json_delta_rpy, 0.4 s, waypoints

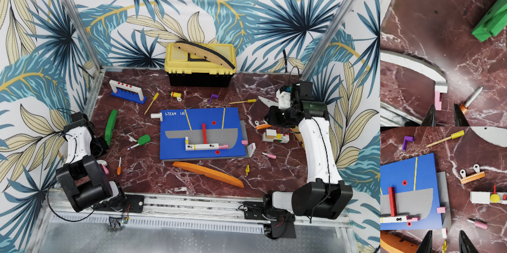R 303 -280 225, 43 21 -88, -2 -97 -24, 29. L 173 404 74, 3 4 -100, 61 -79 -1, 21. Camera -179 10 979, 50 2 -87, 5 -100 1

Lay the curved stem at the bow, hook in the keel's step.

{"right": {"position": {"x": 0.3, "y": 0.1, "z": 0.5}, "rotation": {"roll": -0.2, "pitch": -0.2, "yaw": -0.3}}, "left": {"position": {"x": -11.2, "y": 1.0, "z": 2.6}, "rotation": {"roll": -2.0, "pitch": 2.5, "yaw": -2.5}}}
